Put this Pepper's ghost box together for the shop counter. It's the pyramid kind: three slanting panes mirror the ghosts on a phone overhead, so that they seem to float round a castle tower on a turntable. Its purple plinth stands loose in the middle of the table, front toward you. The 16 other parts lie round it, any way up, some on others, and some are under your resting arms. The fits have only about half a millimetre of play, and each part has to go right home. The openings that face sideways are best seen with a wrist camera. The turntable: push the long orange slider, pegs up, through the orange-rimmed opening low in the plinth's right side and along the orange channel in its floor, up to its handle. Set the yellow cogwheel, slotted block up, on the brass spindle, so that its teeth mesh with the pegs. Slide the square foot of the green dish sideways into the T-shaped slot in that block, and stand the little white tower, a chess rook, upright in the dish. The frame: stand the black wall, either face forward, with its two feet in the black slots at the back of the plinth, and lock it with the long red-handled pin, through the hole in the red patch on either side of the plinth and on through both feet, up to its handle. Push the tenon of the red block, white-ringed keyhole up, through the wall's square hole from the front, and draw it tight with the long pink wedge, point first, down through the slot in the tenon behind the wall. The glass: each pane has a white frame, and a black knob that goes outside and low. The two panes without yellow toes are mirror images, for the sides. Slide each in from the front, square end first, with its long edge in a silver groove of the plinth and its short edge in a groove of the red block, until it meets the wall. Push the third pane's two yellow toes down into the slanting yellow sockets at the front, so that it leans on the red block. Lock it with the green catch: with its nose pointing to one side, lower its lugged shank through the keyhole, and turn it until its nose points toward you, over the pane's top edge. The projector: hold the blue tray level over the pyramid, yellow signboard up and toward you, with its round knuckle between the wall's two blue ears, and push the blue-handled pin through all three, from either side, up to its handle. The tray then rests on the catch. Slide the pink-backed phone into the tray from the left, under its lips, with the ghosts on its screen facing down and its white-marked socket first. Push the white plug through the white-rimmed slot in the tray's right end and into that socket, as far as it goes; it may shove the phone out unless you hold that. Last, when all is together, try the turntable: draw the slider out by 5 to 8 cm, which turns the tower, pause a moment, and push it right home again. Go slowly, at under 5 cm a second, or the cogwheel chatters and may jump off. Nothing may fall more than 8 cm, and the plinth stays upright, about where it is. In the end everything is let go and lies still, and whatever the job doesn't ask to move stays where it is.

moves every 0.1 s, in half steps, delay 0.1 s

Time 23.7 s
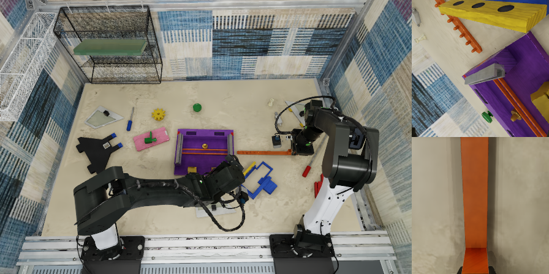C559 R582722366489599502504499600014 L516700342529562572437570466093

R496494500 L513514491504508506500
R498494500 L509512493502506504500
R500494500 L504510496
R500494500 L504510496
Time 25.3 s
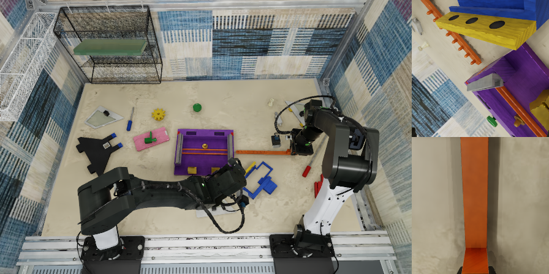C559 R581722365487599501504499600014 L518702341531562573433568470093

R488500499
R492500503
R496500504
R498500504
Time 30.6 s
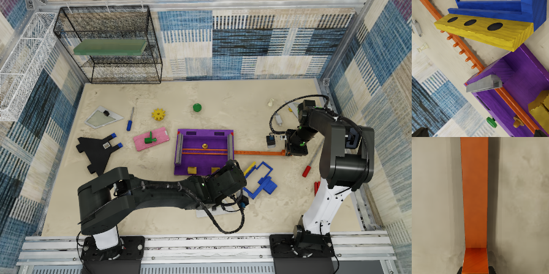C559 R576722365485599500504501600014 L518702342530563571433567469064

L470490572485488513460
L461504565479490516460
L454510569474492520475
L462510551479494516493
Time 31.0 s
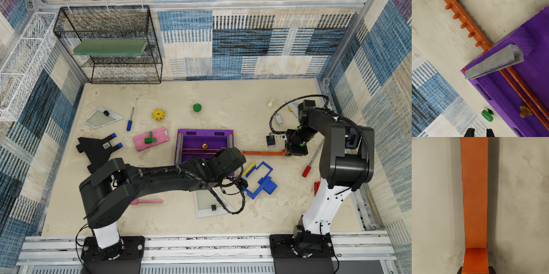C559 R576722365485599500504501600014 L515699354523569569434563459004

L456516549479494516500
L450524546475494516500
L445526556473494516500
L452522546477494512500
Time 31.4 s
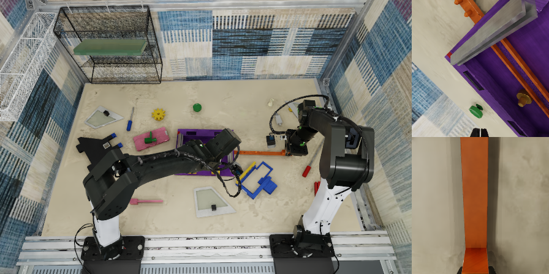C559 R576722365485599500504501600014 L509700363515576563434555449000

L446522544477494512500
L443524540473494510500
L440526545471494510500
L447522536475494508500
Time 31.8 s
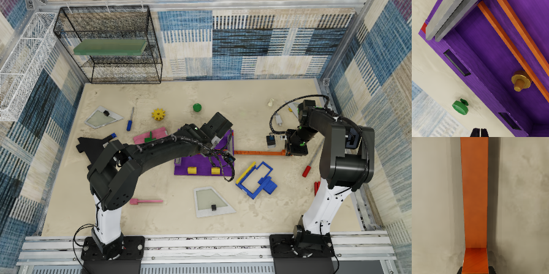C559 R576722365486599500504501600014 L501702372508583556436547439000

L441524533475494506500
L438524529471494506500
L431524535470492504500
L444520528476494504500
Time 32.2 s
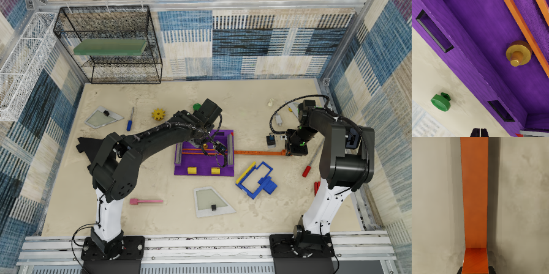C559 R576722365486599500504501600014 L492704380503588547440540430000

L434522521474492502500
L432524517470492502500
L436522517470494500500
L432526519470492500500
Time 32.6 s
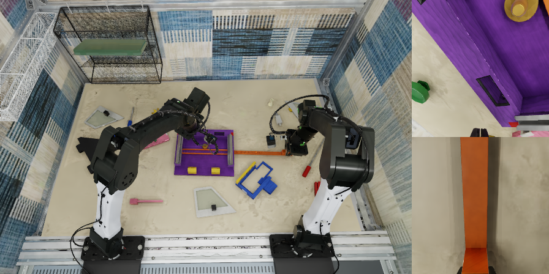C559 R576722365486599500504501600014 L482706386501592538446532422000

L431530513472492500500
L448528504474496498500
L466534497480498498500
L478536496484502499500
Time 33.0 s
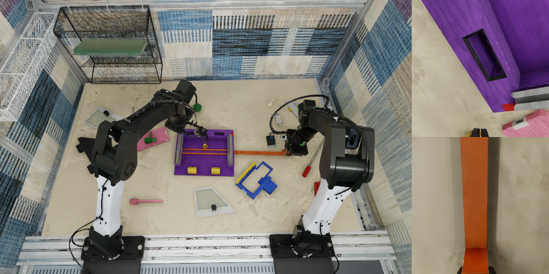C559 R576722365486599500504501600014 L472709391499596529452525416000

L488530495488502499500
L494530494490504499500
L496530496492504499500
L496526496494504500500
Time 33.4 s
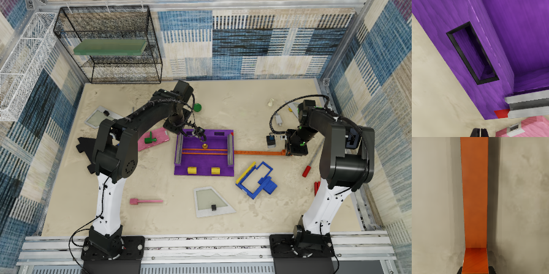C559 R576722365486599500504501600014 L470713391499597526453522415000

L495530492494504500500
L493532487494504500500
L491532485492504501500
L493526487494504500500
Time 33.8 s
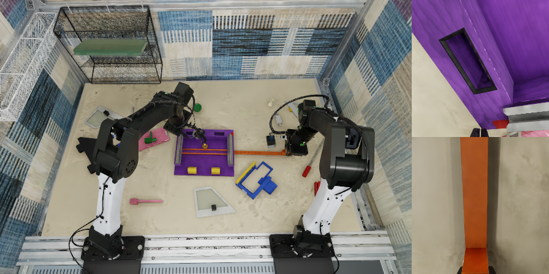C559 R576722365486599500504501600014 L470715391499597525453522415000

L493524489496504500500
L493526487494504500500
L493520487494504500500
L493520487494504500500
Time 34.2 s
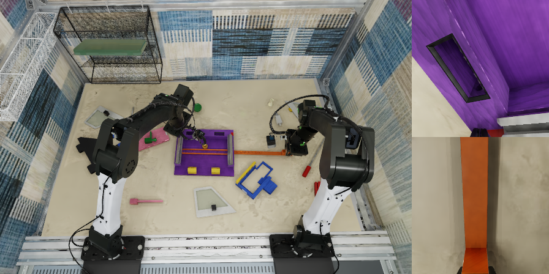C559 R576722365486599500504501600014 L470717390500597526453522415000

L493520489494504500500
L493520489494504500500
L493520487494504500500
L493520487494504500500
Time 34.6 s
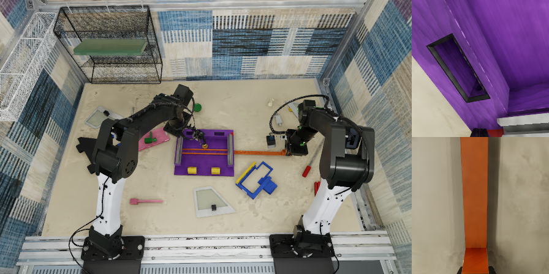C559 R576722365486599500504501600014 L470717390500597526453523415000

L493520489492504501500
L493520489492502501500
L493520489492502501500
L493520489492502501500
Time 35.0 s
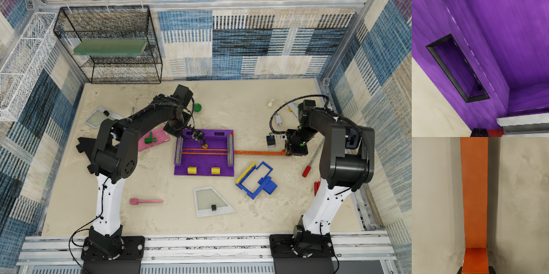C559 R576722365486599500504501600014 L470717390500596527452523415000

L493520489492502501500
L493520487492502501500
L493520487492500501500
R496500500 L493520489492500501500
R492500501 L493520487492500501500
R490500501 L493518487492500501500
R488500501 L493520489492500501500
R484500501 L493518489492500501500
R482500501 L493518489492500501500
R480502500 L493518487492500501500
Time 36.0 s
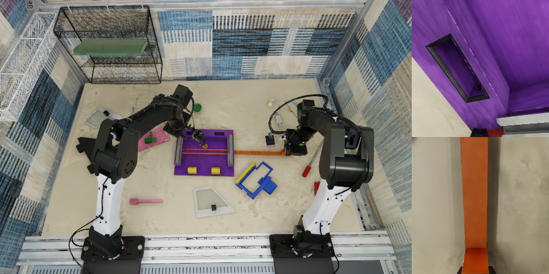C559 R575722365486599500504501600014 L470717390501596526452523416000

R480502500 L493518489492500501500
R480502500 L493518489492500501500
R482502501 L493518489492500501500
R482502501 L493518489492500501500
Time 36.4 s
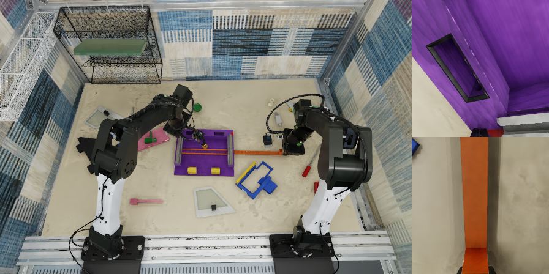C559 R573722365486599500504501600014 L470717390501596526452523416000

R482502501 L493518489492500501500
R480502500 L493518489494500502500
R480502500 L493518489494500504500
R480502500 L493520487494500504500
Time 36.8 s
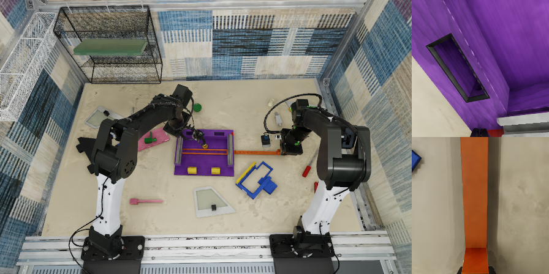C559 R571722365487599500504501600014 L470717390501596526452523416000

R480504500 L493518489494500504500
R484504501 L493518489494500504500
R488504501 L493518489494500504500
R492504499 L493518489494500504500
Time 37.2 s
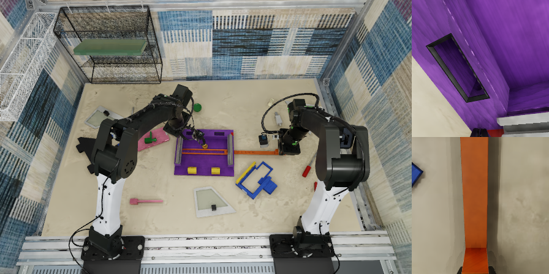C559 R569722365487599500504501600014 L470717390501596526452523416000

R492504499 L493518489494500504500
R494504500 L493518489494500504500
R494504500 L493518489494500504500
L493520489494500504500
L493518489494500504500
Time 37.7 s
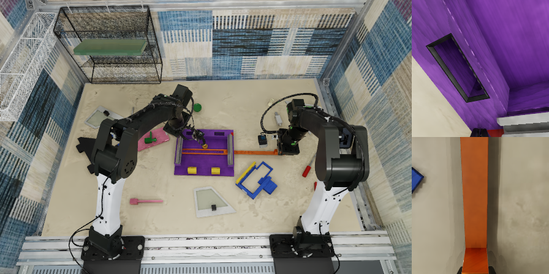C559 R569722365486599500504501600014 L470717390501596526452523416000

L493518487494500504500
L493518489494500504500
L493518489494500504500
L493520489494500504500
L493518489494500504500
L493518489494500504500
L493518489494500504500
R498498500498500500508 L493518489494500504500
R496494498498500502500 L493518489494500504500
R492494499 L493518489494500502500
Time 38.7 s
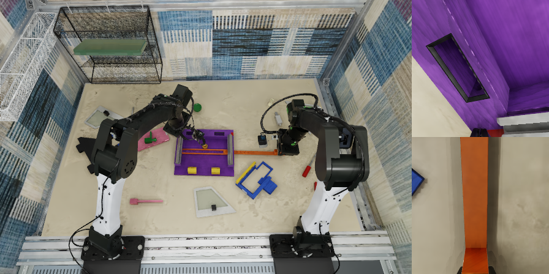C559 R569722365486599500504501600014 L470717390501596526452523416000

R486492499 L493518489494500502500
R480492500 L493518489494500502500
R474492500 L493518489494500504500
R470492502 L493518489494500504500
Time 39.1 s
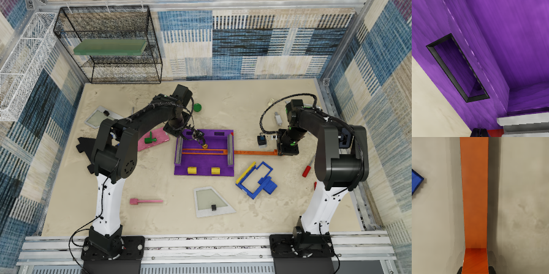C559 R569722365488599500504501600014 L470717390501596526452524416000

R464492501499500508500 L493518489492500503500
R458492501499498510500 L493518489494500504500
R452492502501498512500 L495518490494500504500
R446492502501498514500 L493518489494500502500
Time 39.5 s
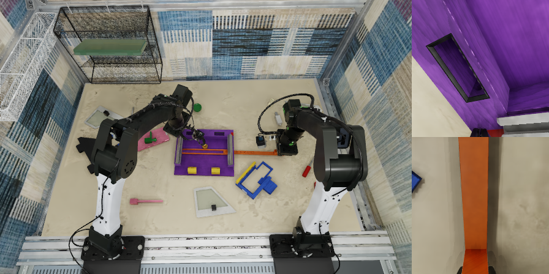C559 R569722365493600499505501600014 L470717390501596526452524416000

R440492501501498518500 L493518489494500504500
R434492503500498520500 L493518489494500504500
R430492502500498522500 L493518489494500504500
R426492502500498524500 L493518489492500503500
